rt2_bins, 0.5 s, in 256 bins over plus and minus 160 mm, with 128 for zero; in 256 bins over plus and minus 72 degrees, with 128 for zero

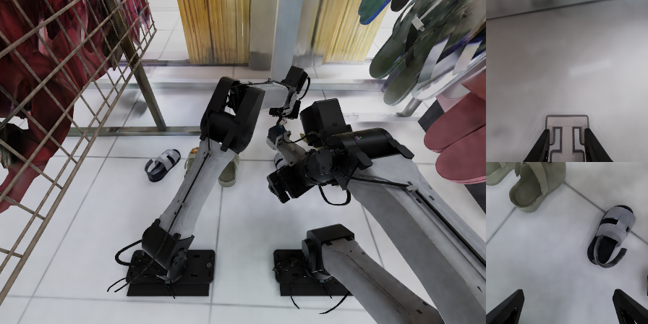R 171 -103 124, 39 26 -89, 57 -82 1, 87. L 553 -160 15, 63 -17 -76, -26 -97 0, 35. Camera -113 -1 561, 61 1 -79, 0 -100 -1

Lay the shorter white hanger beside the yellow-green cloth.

0 128 128 128 128 128 128 19 128 129 126 128 128 128 206
